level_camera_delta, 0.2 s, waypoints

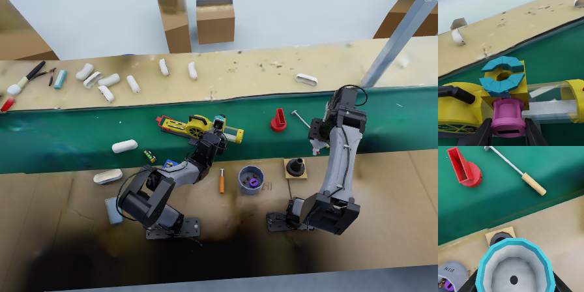R 344 750 450, 12 93 35, 96 -1 -29, 56. L -28 868 537, 20 41 89, 94 18 -29, 33. Camera 982, -2 88 48, 100 2 0

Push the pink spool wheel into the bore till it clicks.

R500500501500500500458 L501500501511502496467
